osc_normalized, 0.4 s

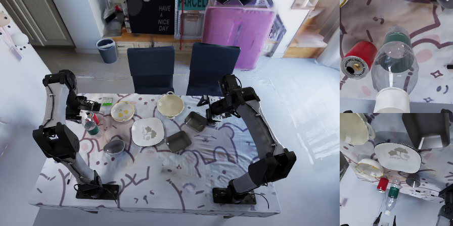R 290 -155 286, 19 58 -79, -96 -8 -28, 91. L 311 424 229, 3 5 -100, -100 -3 -3, 79. Camera -174 -30 963, 57 2 -82, 3 -100 0

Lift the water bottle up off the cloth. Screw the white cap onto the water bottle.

[0.000, 0.000, 0.000, 0.000, 0.000, 0.000, -1.00, -0.014, -0.004, 0.078, 0.032, -0.103, -0.001, -0.74]
